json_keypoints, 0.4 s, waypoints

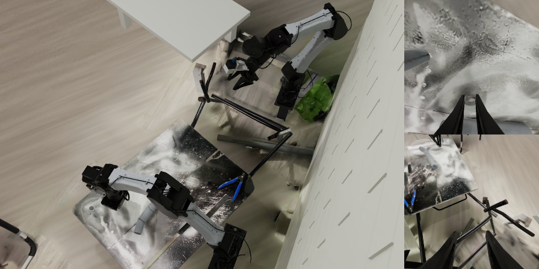R 209 -185 194, 49 49 -72, 71 -70 0, 49. L 439 389 31, 2 0 -100, -3 -100 0, 20. Camera -65 780 1506, 19 -46 -87, -92 -39 0
{"right": {"points": [151.0, -243.9, 281.2, 184.4, -160.6, 194.3, 233.9, -209.2, 194.4]}, "left": {"points": [436.5, 388.6, 150.9, 438.6, 368.8, 30.9, 439.7, 409.1, 31.0]}}

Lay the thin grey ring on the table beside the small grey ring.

{"right": {"points": [150.8, -243.8, 281.1, 184.1, -160.2, 194.3, 234.2, -209.6, 194.5]}, "left": {"points": [437.7, 386.4, 143.9, 436.7, 356.9, 23.9, 438.7, 415.8, 23.9]}}
